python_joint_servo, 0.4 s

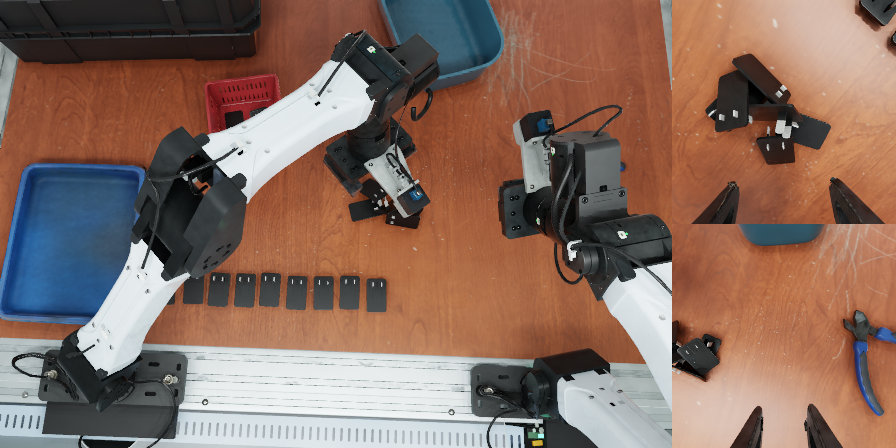R joints 13 60 41 -38 -1 0, 263 -240 125, 52 14 -85, 23 -97 -1, 31. L joints -46 138 124 -78 11 97, 297 -48 62, -17 -12 -98, -61 80 1, 61. Camera 8 4 855, 26 -1 -96, 4 -100 2
right.servo_j([0.227, 1.044, 0.714, -0.669, -0.011, -0.005])
right.gripper.move(0.031)
left.servo_j([-0.796, 2.406, 2.161, -1.353, 0.198, 1.696])
left.gripper.move(0.061)

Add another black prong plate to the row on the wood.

right.servo_j([0.221, 1.037, 0.709, -0.620, 0.010, 0.006])
right.gripper.move(0.030)
left.servo_j([-0.760, 2.494, 2.325, -1.471, 0.259, 1.656])
left.gripper.move(0.062)
